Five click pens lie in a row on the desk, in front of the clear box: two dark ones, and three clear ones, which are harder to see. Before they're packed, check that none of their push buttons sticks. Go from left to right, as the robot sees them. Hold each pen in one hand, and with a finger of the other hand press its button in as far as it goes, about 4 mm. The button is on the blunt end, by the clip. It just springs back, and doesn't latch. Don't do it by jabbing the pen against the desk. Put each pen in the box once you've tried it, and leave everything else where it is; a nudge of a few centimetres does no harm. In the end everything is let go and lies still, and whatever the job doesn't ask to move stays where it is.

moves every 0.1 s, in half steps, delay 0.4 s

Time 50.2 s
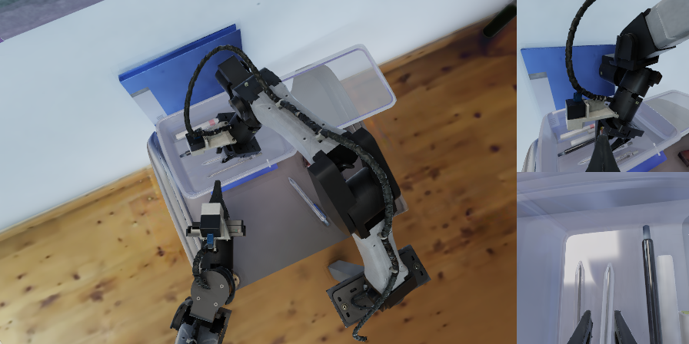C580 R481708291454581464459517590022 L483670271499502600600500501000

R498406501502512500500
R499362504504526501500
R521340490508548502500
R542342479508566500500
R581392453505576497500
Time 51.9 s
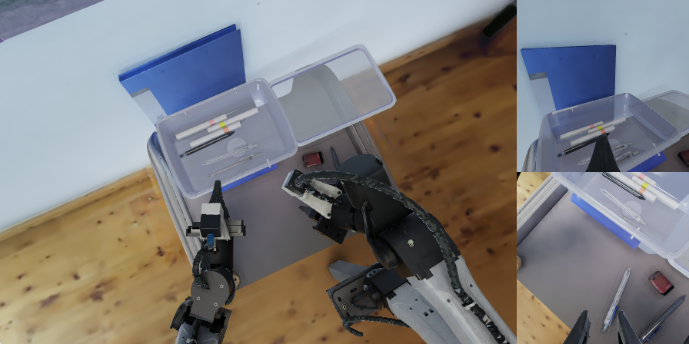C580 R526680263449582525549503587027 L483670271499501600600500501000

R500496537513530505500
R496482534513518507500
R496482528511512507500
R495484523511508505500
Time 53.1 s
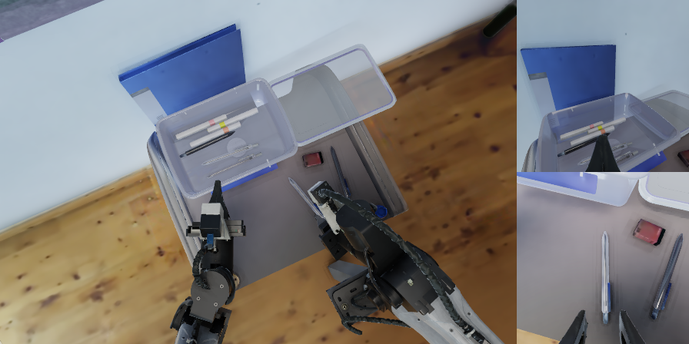C580 R535695260464582544578501563030 L483670271499501600600500501000

R492510508
R486522517
R473546535
R465566545
R467570544
R468558542507498506500
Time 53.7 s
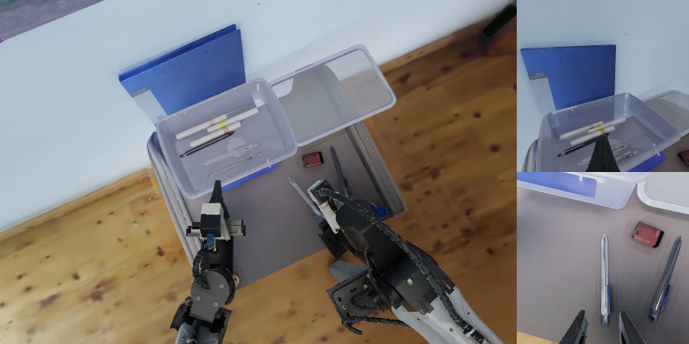C580 R534695261464582544578501563030 L483670271499501600600500501000

R474534533512498509500
R478520524512498509500
R487514513508498508500
R494516507505498503500
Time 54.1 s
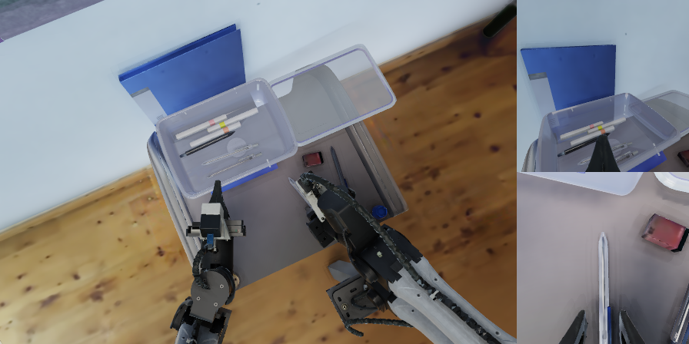C580 R531707265468586540579500562030 L483670271499501600600500501000

R498518501
R500518498
R503514497500498500469
R503512495500498500469
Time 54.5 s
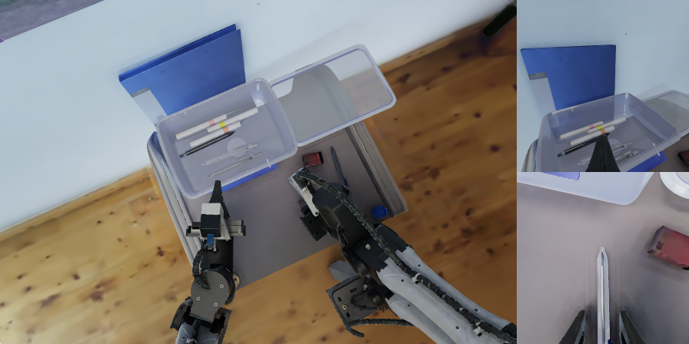C580 R529711269465583543579501562030 L483670271499501600600500501000

R504512493498498500489
R504512491499498498491
R504512491497498497491
R506512491497498497491
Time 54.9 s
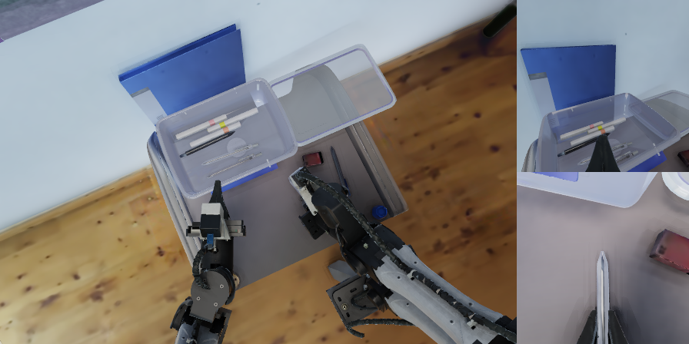C580 R528712270464582545579501562010 L483670271499501600600500501000

R506512491
R506512491
R506512491
R506510491
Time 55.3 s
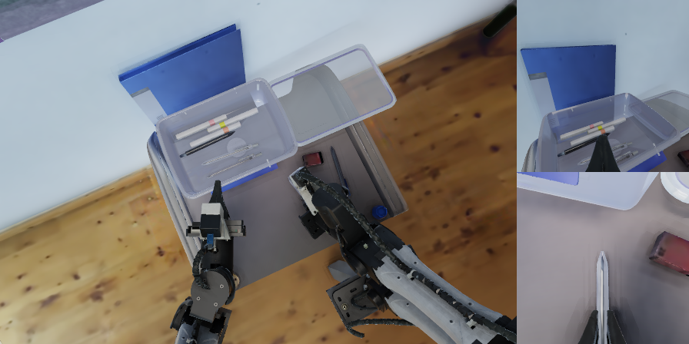C580 R528712270464582545579501562009 L483670271499501600600500501000

R506510491
R506510491
R506510491
R506510491
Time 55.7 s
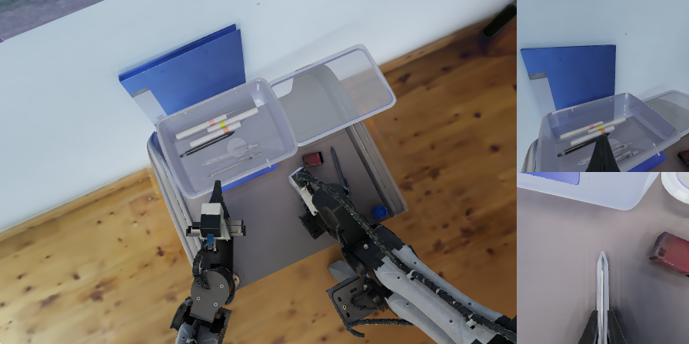C580 R528712270464581545578500562010 L483670271499501600600500501000

R506510491
R506510491
R506510491
R506510491
R506510491
R504488493
R501468494
R503418488492492498491
R501370486491484502491
R482332496489472510491
R474330490484460508491
R438364492474448506491
R405390494470442507491
R373426507471444510491
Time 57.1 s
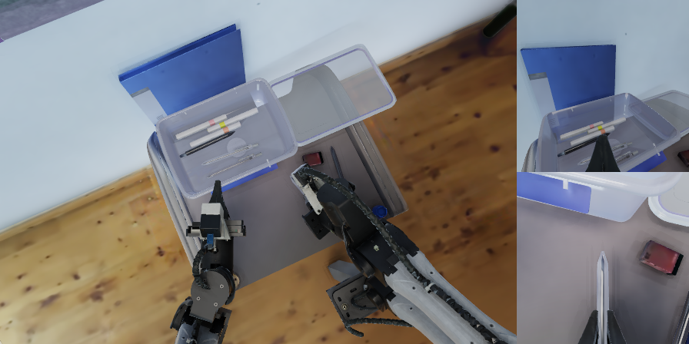C580 R528700270462582544577501564010 L483670271499501600600500501000

R354444517476448513491
R342448524481452518491
R337450536485456521491
R340450541487460522491 L521498499500506500500
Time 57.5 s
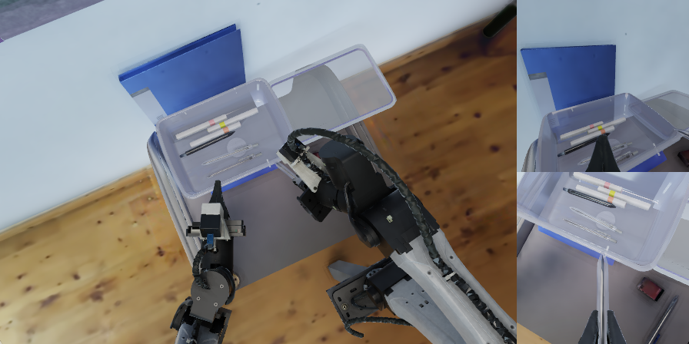C580 R518679275453584526562511578010 L483670271499501600600500501000

R345450538487460520491 L542498497500512500500
R375452524488466518491 L566496524500516500500
R405458511489472514491 L584496553500518500500
R450464492491482510491 L565492571500512500500
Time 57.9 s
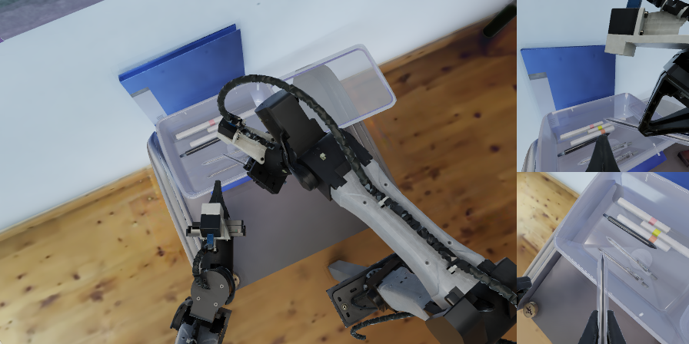C580 R493676282446584504542523588010 L483670271499501600600500501000

R477470484492488508491 L541492569
R490472481494492507491 L517496541
R491472486496494507491 L510502521
R488472489498494508491 L504504507
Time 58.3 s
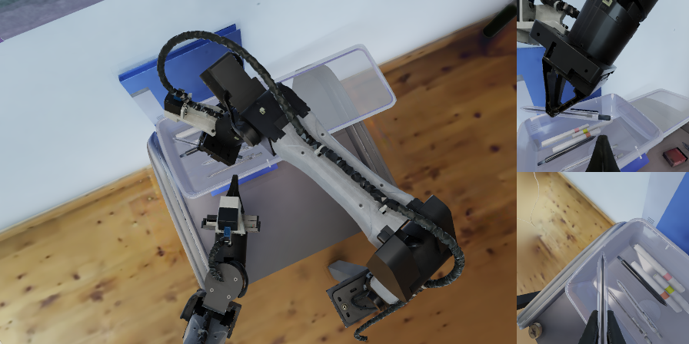C580 R474674290441581493528529592010 L492670275506501600600500494000

R488472491498494508491 L503502507
R489474493501496506491 L503502507
R493482494 L503502507
R497494495 L503500507
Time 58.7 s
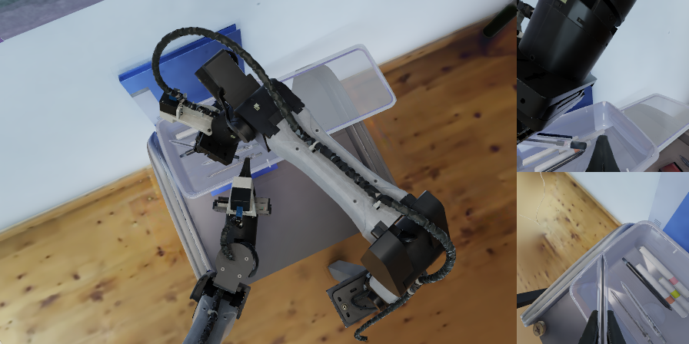C580 R473673289441580489525531592010 L496669281509501600600500491000

R500496498 L501498504
hold
R500496502
R500496502
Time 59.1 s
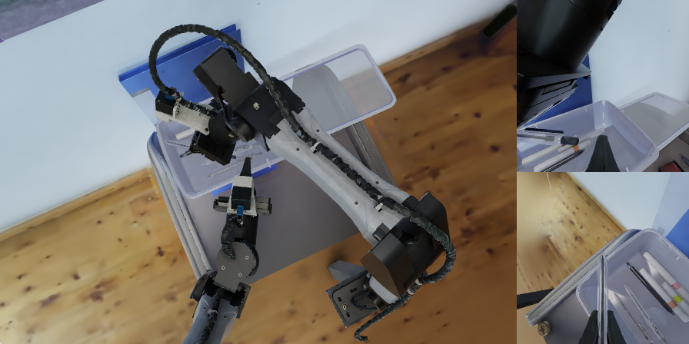C580 R472671288439579488523532592010 L497669282509502600600500491000

R500496502
R500496502
R500496502
R500496502
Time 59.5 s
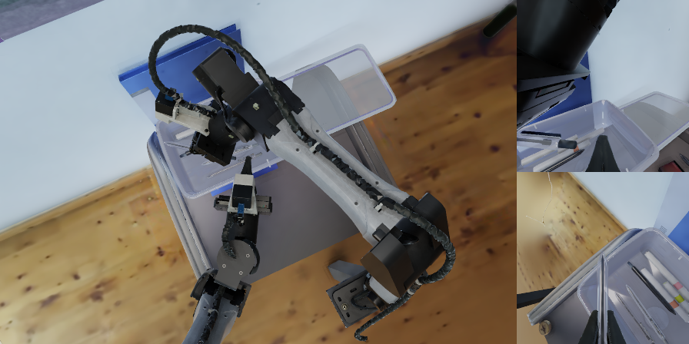C580 R472671287440579487523532592010 L497670282509503600600500491000

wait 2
L486498505502496499500
L473498508502492499500
L461498509502490500500
L456498510502488500500
L461498509502490500500
L463498508502490499500
L468498505502490499500
R506502499 L472500504500490500500
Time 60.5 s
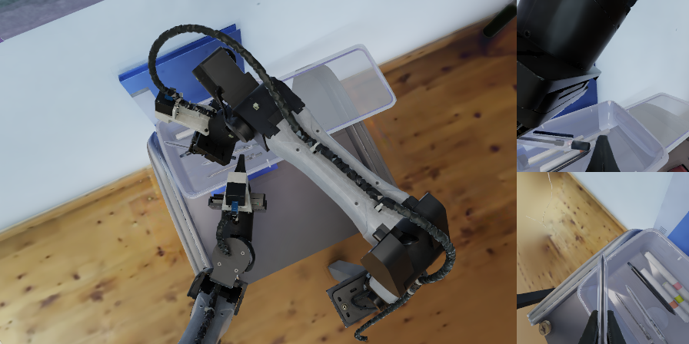C580 R472670287439578487523532592010 L493669283506502600600500494000

R509504498 L474500504500490500500
R509504498 L475500502500490500500
R507504496 L475500502500490500500
R507504496 L475500502500490500500
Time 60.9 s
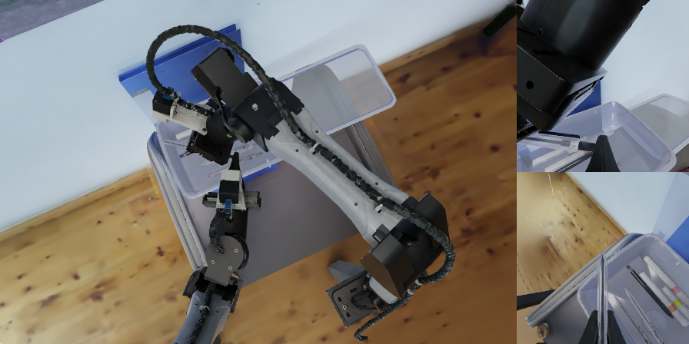C580 R471670288438578488522531593010 L491669284506502600600500494000

R505504495 L475500502500490500500
R505504497 L477500503500490500500
R505504495 L481500502500492500500
R505504497 L485500501500492500500
R505504497 L485500501500492500500
R505504495 L485500501500492500500
R505504495 L487500501500494500500
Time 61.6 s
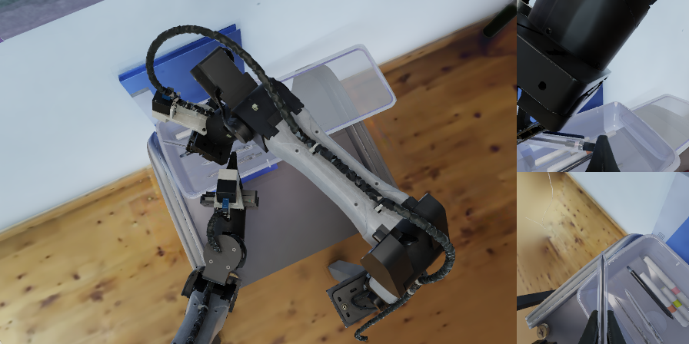C580 R470670288438578489522531593010 L490669284505502600600500495000

R505504495 L487500501500494500500
R507504496 L489500502
R507504496 L489500502
R507504496 L490500500
R507504496 L490500500
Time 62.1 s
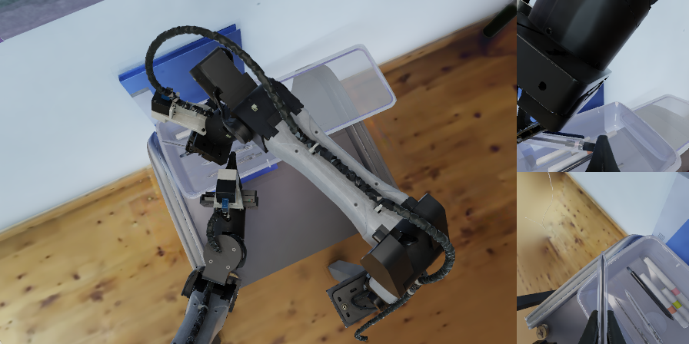C580 R470669288438577489521531593010 L490669284504502600600500496000

R507504497 L492500500
R507504497 L492500500
R507504497 L492500500
R507504496 L492500500
R507504497 L492500500
R507504497 L492500500
R507504497 L512500495500500500500
R507504496 L533500489500506500500
R514516503500492498491 L538500451500510500500
R522528509507484497491 L542500415500516500500
R534552529518464502491 L535500403500518500500
R541570551529448507491 L526490414504516499500
R534590566540432514491 L551484448507526497500
R525614568543418518491 L565488468507532497500
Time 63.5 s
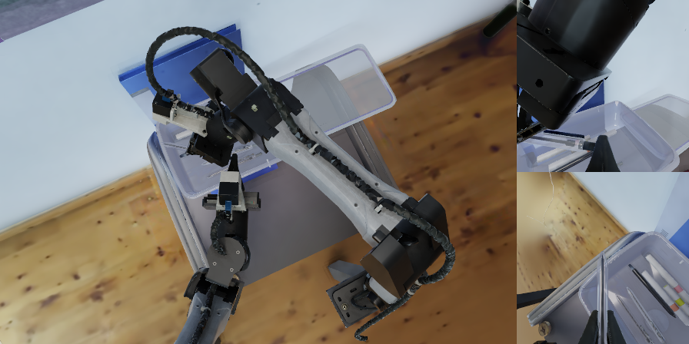C580 R471670286440578486520532593010 L491670281503503600600501497000

R510620552543412518491 L574490481505534497500
R498610543544410523491 L576494481504536499500
R481600530538430523491 L578496481502538499500
R472600524529452523491 L578496483502538499500
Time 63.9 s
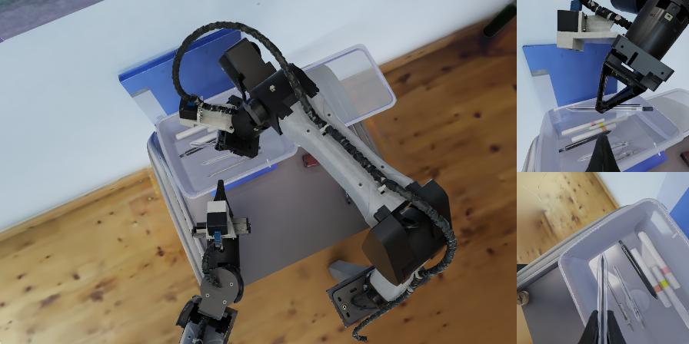C580 R484679291447583481504524597009 L484670271494504600600501506000

R468590523522470520491 L569496485502534499500
R463576528518482519491 L554492490502528499500
R459556534516488518491 L538494495502522499500
R462546532514492518491 L528496496502518499500
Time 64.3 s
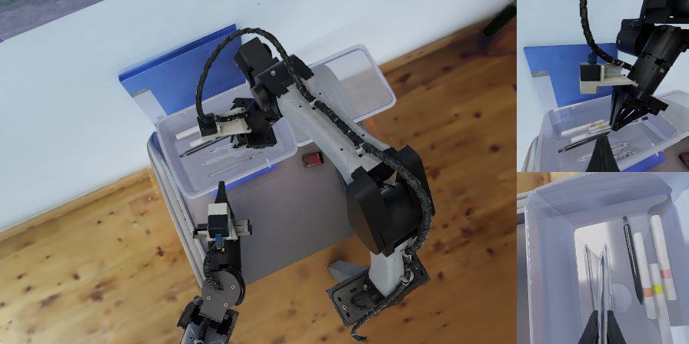C580 R489695295453584474469512594010 L486670270495503600600501505000

R464538529512494517514 L521500499500514500500
R467534525511494515513 L515502499500510500500
R466530523509494514511 L508502500
R466528523509494514500
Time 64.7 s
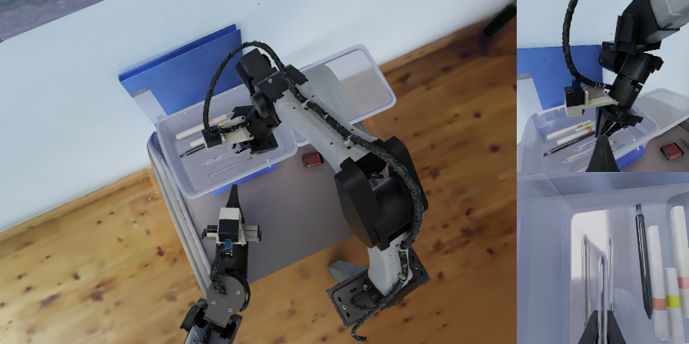C580 R489703295453584473462509592010 L491669269504502600600500496000

R468528523509496514500
R468526523507496514500 L496502501
R471522520507496514500 L496502501
R473510518507496512500 L498502501
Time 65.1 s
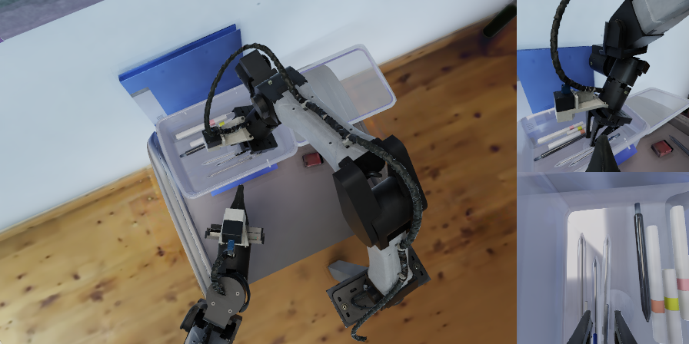C580 R489704295453584474461507592022 L494669269510501600600500490000

R477496517510498511500
R483492512508498508500
R490494508505500505500
R495494505 L498504501
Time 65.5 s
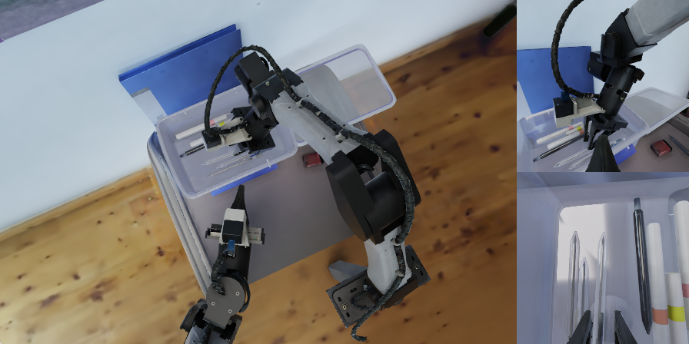C580 R487708296452583473460506591022 L494669269510501599599500490000

R500496502
hold
L500504500
hold
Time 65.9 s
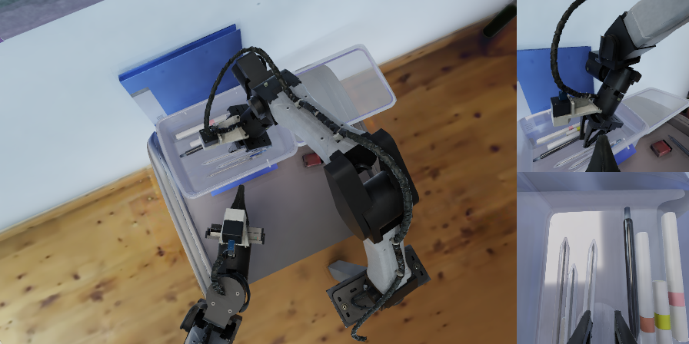C580 R485708298448582475459501591022 L494669269510501599599500490000

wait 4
R502476500
R502456500
R502408500500516500500
R501368502502532500500
R519348496504556501500
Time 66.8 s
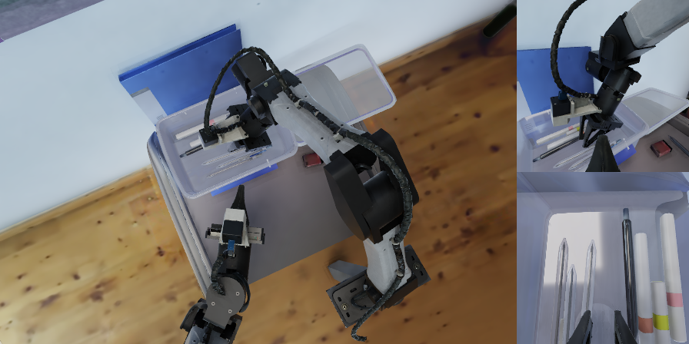C580 R485708298448582475459501591022 L494669269510501599599500490000

R537354492502572499500
R575400477499582496500
R601442472496588493500
R627480468496592493500
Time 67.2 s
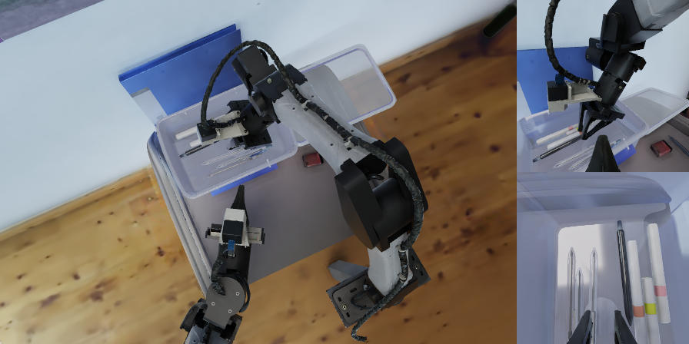C580 R485697298446581479466502594022 L494669269510501599599500490000

R641492476501594496500
R649494478505594497506
R649494478507592497506
R649494478509592498500
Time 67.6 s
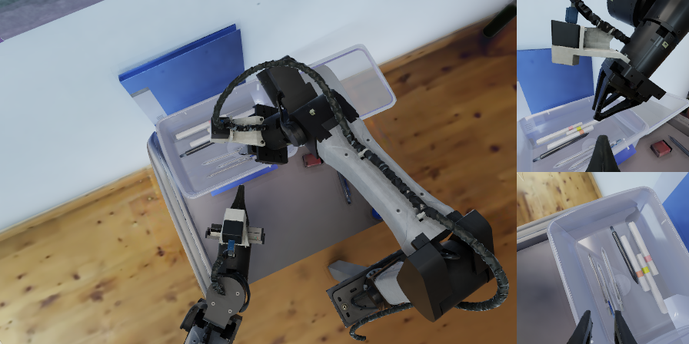C580 R496679289442582498501503600022 L494669269510501599599500490000

R652500472507590497500
R643520470501590494500
R633540470497590493500
R604576475495588495500
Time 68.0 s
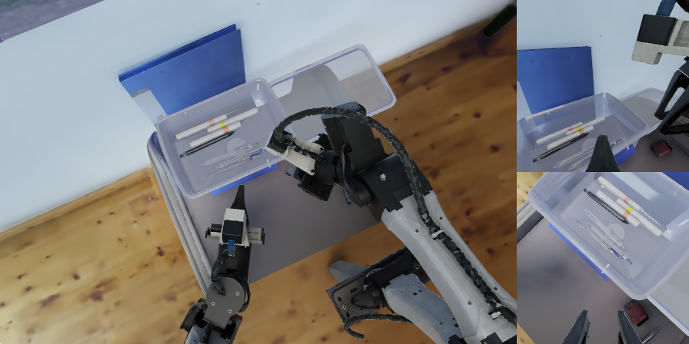C580 R520678280448582522544504590027 L494669269510501599599500490000

R586596485495588495500
R557588501499574494500
R539564519507562496500
R525526533515546497500
